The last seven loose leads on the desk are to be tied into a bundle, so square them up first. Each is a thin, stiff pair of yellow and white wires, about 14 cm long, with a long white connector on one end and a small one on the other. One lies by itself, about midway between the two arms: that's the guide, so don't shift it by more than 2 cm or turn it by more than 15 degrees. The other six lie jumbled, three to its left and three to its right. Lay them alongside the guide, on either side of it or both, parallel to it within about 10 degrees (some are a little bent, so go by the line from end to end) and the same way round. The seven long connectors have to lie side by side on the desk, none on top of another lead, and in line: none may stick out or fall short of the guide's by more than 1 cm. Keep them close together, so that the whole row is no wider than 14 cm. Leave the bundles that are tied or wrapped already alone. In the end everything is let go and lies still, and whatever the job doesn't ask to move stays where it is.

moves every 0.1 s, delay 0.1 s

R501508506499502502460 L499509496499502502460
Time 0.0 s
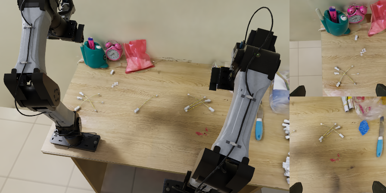C554 R567642364507589545598501481093 L430639423505588547599502485092

R501516512498504503460 L498518492499505504460
R503533524495508507460 L495536483498510508464
R503545532492512509470 L493545474498515511482
R504554537490516511481 L492552468497519513491
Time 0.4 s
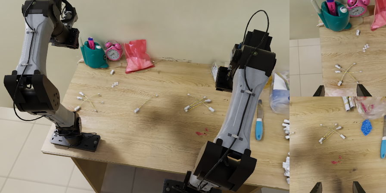C554 R568651371505591541597506477028 L429651419504591542597506478035

R504556538490519510495 L491555469496521514500
R504555538490521509500 L490557470496522514500
R504554537490521509500 L490558470495522514500
R505554538490522508500 L490558469495523513500
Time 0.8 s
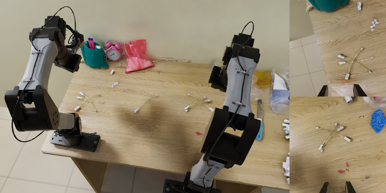C554 R569670385501596528591512459023 L427671408500593536590515459034

R505553539490523506500 L490558470495523513500
R506549542491523504500 L490555472495522512500
R508544547493523502500 L491552473494521511500
R509540547495523501500 L493540479495517508500
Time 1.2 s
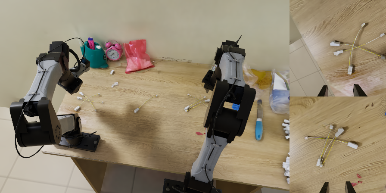C554 R569694397497599511577509437023 L424694398496596528576521439034

R508538545495522500500 L494531485496513506500
R506528536497518499500 L496521493496509503500
R505518528498514499500 L498517496494505501500
R504504518500509498500 L499512499494503500500
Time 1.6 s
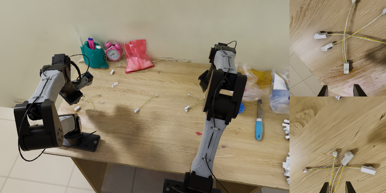C554 R570706407497600505567505426023 L423700395496597523571519432034

R504496513502506498500 L499509499495501500500
R503493509503503497500 L499505499
R502494508502502498500 L499502500
R501494506
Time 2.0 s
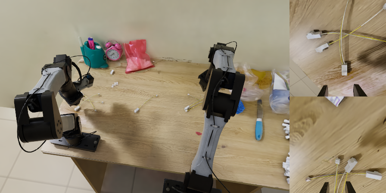C554 R571706408498600504564505423023 L423702395496598519571516431034

R501494507
R501496507
R501499503
hold
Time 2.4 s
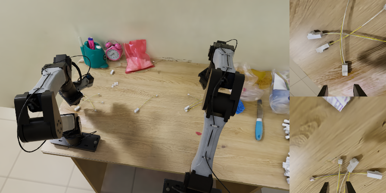C554 R571705410499600506563505423023 L423702395496598519570517431034

hold
hold
hold
hold
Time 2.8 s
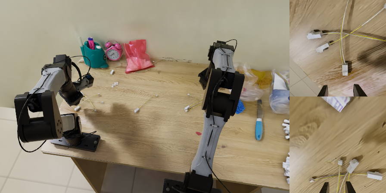C554 R571705410500600506563505422023 L423703395496598519570517431034

hold
R503511501499499499500 L501512498494497498500
R505523502497498498500 L501525497487494497500
R504532500495498498500 L501532496484494497500
R503534500495498499500 L501532495485495497500
R501526499496498500500 L501523496489496498500
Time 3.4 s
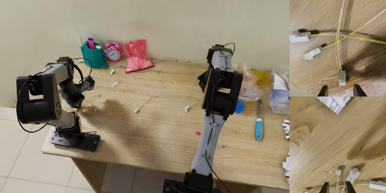C554 R572713410501600501563500422023 L423712395498600504572504431034

R500519499497498500500 L502518495491497499500
R500515499498498500500 L502510496495497499500
R500513500 L501506497497498499500
R500514500498498500500 L502506497497498499473
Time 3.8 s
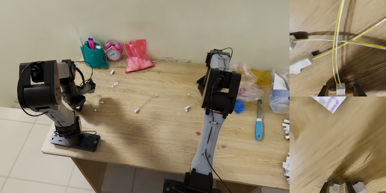C554 R572717409500600498563499422023 L423716394498600498573500432034

R499516498497498501500 L502506497497499499473
R498520495496498501500 L504505494496499498489
R498524493495498502500 L504505494497499499500
R498524492495498502482 L503500496500499499500
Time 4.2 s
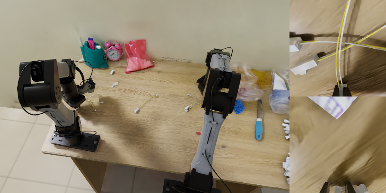C554 R573717410500600499563499422023 L422716395498600499573501432006

R498523492495498501482 L503495497502499499500
R499521490494499501494 L503485498506499500500
R500519489494499501500 L503475500510499500500
R502506492497499500500 L502467503515499501500
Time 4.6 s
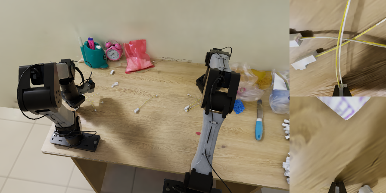C554 R572718411500600500563500423006 L422711394497600505573506432006

R502494495500499499500 L502465504517500501500
R502485495501499499500 L502475504513500501500
R502475495503499498500 L502486504507500500500
R503464497506499497500 L502494502
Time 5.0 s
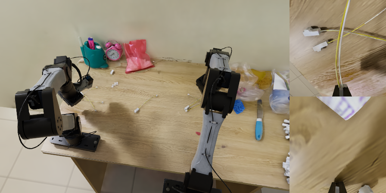C554 R572717411500600500563500423006 L422704394495598517573515434006

R503453498508499497500 L502496501
R502460497507499498500 L502496502
R501474496504499499500 L502496502
R501486495 L502496502
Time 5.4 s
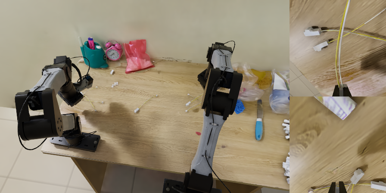C554 R572708412502600506563503423006 L422705394495598517573515433006

R501490495 L502496503
R501490496 L501496503
R501490497 L501496503
R500490496 L501496503
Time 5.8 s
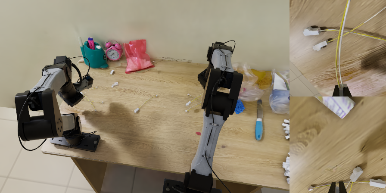C554 R572708411502600505564503423006 L423704394495598517573515434006

R500492496 L501497503
R500496497 L500499502
R499501498
R499503498
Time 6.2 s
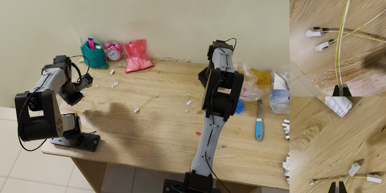C554 R572705411502600506565504424006 L423704394496598518574515434006

R500502499
hold
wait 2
L513498504500504499500
L525497508499508498500
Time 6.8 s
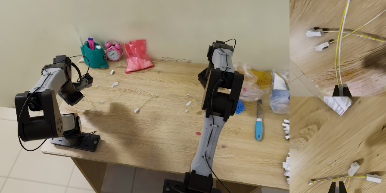C554 R572705410502600506565503424006 L424703395496598518572515433006

L547495512498511497500
L563495514496512496500
L571496512496507495500
L571498510495501496500
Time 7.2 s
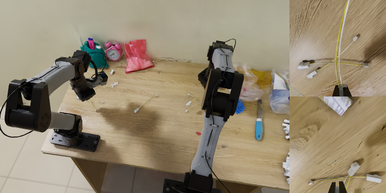C554 R572705410502600506565503424006 L444701400503599516556511418006

L568500504495494496500
L565503501494491497500
L561505495494487498500
L559507492494485499500
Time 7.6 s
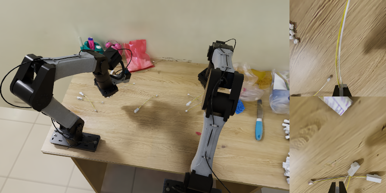C554 R572705410502600506565503424006 L470701401507599510556504417006

L553509487495484499500
L548511486495483500500
L534510487496485501500
L523509490497486501500
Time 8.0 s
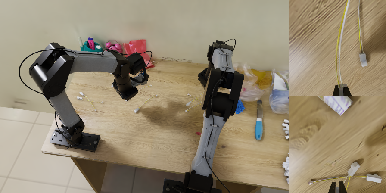C554 R572705410502600506565503424006 L485703397507600506563500423006

R499500501500500500505 L510506495499490501500
L504505499499493501500
L500505501500496501500
L499505501
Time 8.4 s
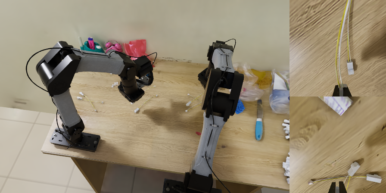C554 R572705410502600506565503424006 L488703396508600506569499428006

L498505500
L498505500
L498505500
L498504500
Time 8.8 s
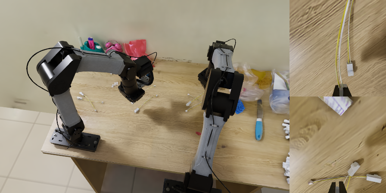C554 R572705410502600506565503424006 L488704396507600506570499428006

L498502500
L498502500
L498501500
L498502499
L498501499
L498501499
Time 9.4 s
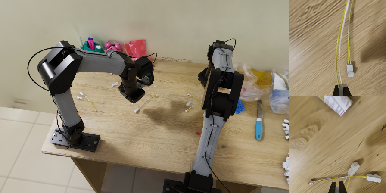C554 R572705410502600506565503424006 L488704396507600506570499428006

L498502499
L498501499
L498501499
L498501499
L498501499
L498501499
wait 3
L500509500498499502500
L501518500497499504500
L500524500496499505500
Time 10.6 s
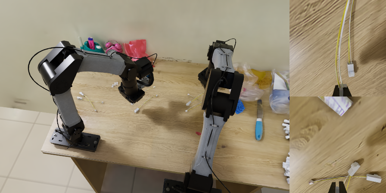C554 R572705410502600506565503424006 L488708395504600504570500429006

L500524500496499505500
L500519500497500504500
L500516500498500503500
L501512501498500502500
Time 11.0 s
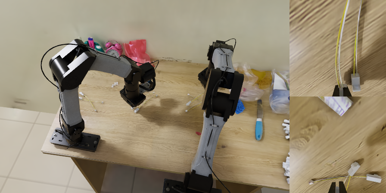C554 R572705410502600506565503424006 L488714395499600500570501429006

L500510500
L500508500499500502500
L500508500
L500508500499499501507
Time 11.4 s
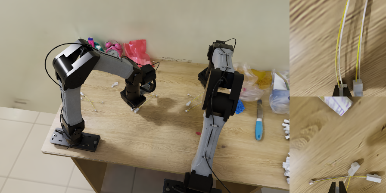C554 R572705410502600506565503424006 L488716395498600499570501429006

L500508500499500501507
L500508500498500501505
L501508499
L501508499
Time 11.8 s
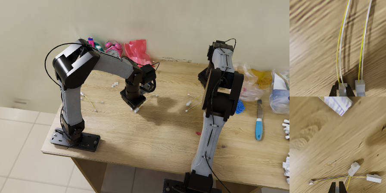C554 R572705410502600506565503424006 L487715396497600501570503429013

L501508499
L501505499
L502503499499499500500
R494492499 L503493500500499497500
R488485499 L504484501502500495500
R476482500502500500500 L505474501503500493500
R463482502504499500500 L505465501505500491500
R454482499504499500500 L496461505505506492500
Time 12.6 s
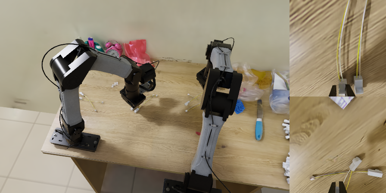C554 R567704410501600504566502425006 L488711396500600503570502429013

R453482495504500501500 L486461507504512494500
R454483494504501501500 L467469514505525497515
R455486493504501502500 L452476521506535498515
R455489493503501502500 L440484522507542501507
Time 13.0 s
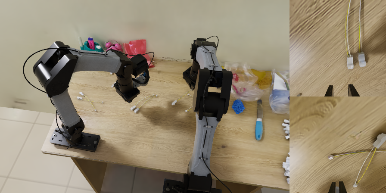C554 R551702410501600506568504427006 L478701399504600507559504419027

R454490493503501502500 L438489521508546502500
R454491493503501502500 L438492521508548504500
R454490493503500502500 L437494521508548505500
R455490492503500503500 L437495521508548507500
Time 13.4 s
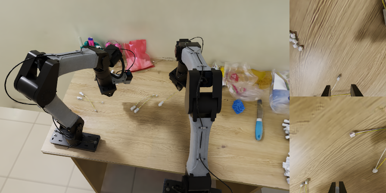C554 R536702409499600506570505428006 L455699406503599512526511404028

R455491493503501503500 L437496520508548509500
R458491492503501503500 L442497520507547509500
R459492493503501502500 L444498520506546510500
R469494494503501502500 L457499515504539509500
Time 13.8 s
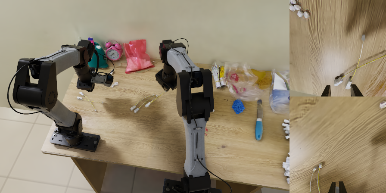C554 R521702407497600507571507430006 L434699412499599517488517402028

R477496495502502502500 L469501511502532507500
R489504495500502501500 L484506507499523504500
R495513495497502500500 L492510505497514501500
R498515495497501500500 L498509503497508500500
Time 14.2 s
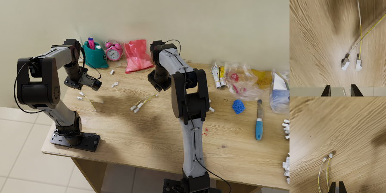C554 R516702407497600508571508430006 L427702414497599516464514408028

R498517494496501499500 L499506503498504499500
R498513495 L499501503
R498509495 L499499503
R498506495 L499498504
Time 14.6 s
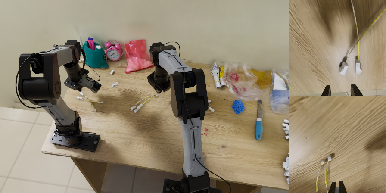C554 R516705407497600506570506429006 L427704414497599513461511409028

R498505495 L499498504
R498505496 L499498504
R499505495 L500498504
R499505496 L501498504
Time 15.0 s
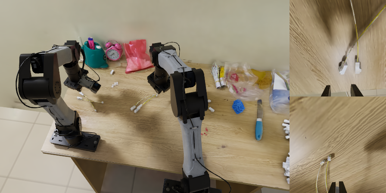C554 R516706407497600506570506429006 L426704414498599513461511409028

R500505495 L501497504
R501502497 L501497503
R501501498 L501497503
L501498503
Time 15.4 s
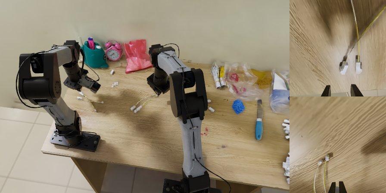C554 R516707406497600504570505429006 L426704414499599514460512409028

L500498502
hold
hold
hold
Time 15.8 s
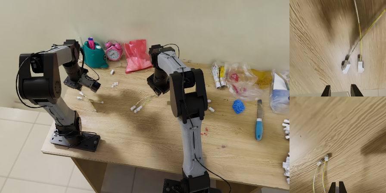C554 R516707406497600504570505429006 L426703415499599514460513409028

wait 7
R500508502499500500500 L497512498495500502500
R500517503 L495524498491499503500
R500524501496500499500 L495532497489499503500
R501532497493500499500 L495532497490500503500
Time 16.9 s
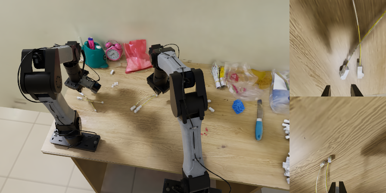C554 R515708407497600506570506429006 L426710415498600506461505408028

R501532496493500499500 L496525497492500502500
R501526497495500499500 L497521496493500502500
R501520497495500499500 L497514496495500502500
R501520496495500499500 L497512496496500502500
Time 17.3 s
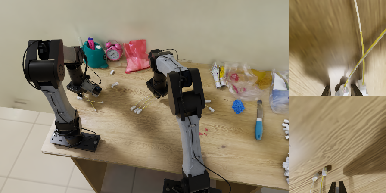C554 R515715406498600501570502429006 L426716415498600499461499408028

R501519497495500499500 L497512493496500502479
R501516497496500499500 L498512491496500502479
R501512499497500500514 L497510488495500503492
R501512499497500500507 L496509486495500503500
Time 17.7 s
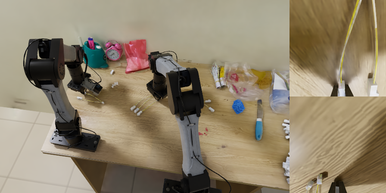C554 R516718406499600499570500429013 L426716417499600501461501408009

R500509499 L496502489498500503500
R500506500499500500500 L496495491501500503500
R500495501501500500500 L496485492504500503500
R500483502503500501500 L496476493506500503500
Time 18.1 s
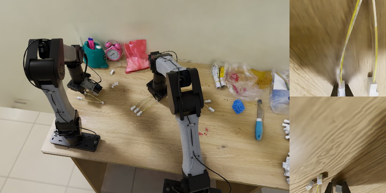C554 R516718406499600499570500429014 L426714417498600503461502408009

R500474502504500501500 L497471493509499503500
R499464502506500502500 L497469494510499502500
R510453503506502502500 L498480493507499502500
R521448502505505501500 L498492492503499502500
